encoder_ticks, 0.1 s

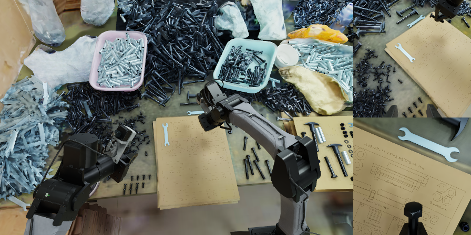R joints 25 121 101 -52 1 2, 435 -106 93, 28 11 -95, 38 -92 0, 9. L joints -18 60 65 -49 18 16, 268 176 268, 55 -49 -68, -66 -75 0, 34. Camera 46 48 870, 48 -3 -88, -8 -100 -1
2336,3422,3201,1452,2064,2073,9,1843,2731,2786,1488,2250,2233,34

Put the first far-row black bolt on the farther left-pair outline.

2383,3530,3406,1345,1995,1677,0,1843,2731,2786,1488,2250,2233,34
